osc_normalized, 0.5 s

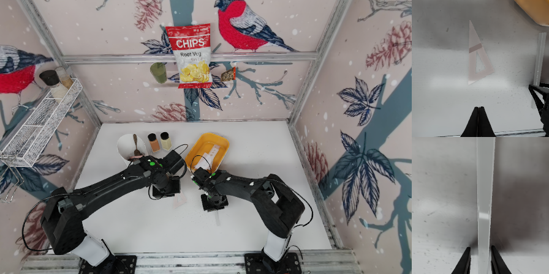R 213 -96 13, 2 2 -100, 19 -98 -1, 24. L 236 74 117, 14 -13 -98, 7 -99 14, 0. Camera -130 -65 892, 65 0 -76, -1 -100 -1

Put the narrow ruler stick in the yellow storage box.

[0.000, 0.001, 0.003, -0.001, 0.005, 0.001, 0.66, 0.002, 0.001, -0.004, 0.000, 0.000, 0.000, 1.00]
